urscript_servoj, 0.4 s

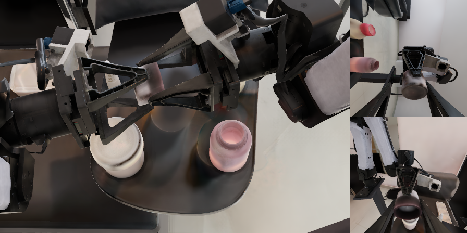R joints 7 99 22 74 -79 -1, 261 -32 844, 7 100 0, 100 -7 -2, 43. L joints -15 106 29 74 79 -90, 259 -12 832, -6 -100 -1, 4 -2 100, 65. Camera -5 9 1328, 40 -9 -91, -32 -95 -5
servoj([0.1203, 1.7302, 0.3920, 1.2971, -1.3794, -0.0130]) # right
rq_move(134) # right
servoj([-0.2548, 1.8501, 0.4983, 1.2975, 1.3768, -1.5640]) # left
rq_move(75) # left

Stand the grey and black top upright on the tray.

servoj([0.1194, 1.7302, 0.3920, 1.2970, -1.3786, -0.0122]) # right
rq_move(142) # right
servoj([-0.2631, 1.8410, 0.5201, 1.3003, 1.3795, -1.5781]) # left
rq_move(73) # left
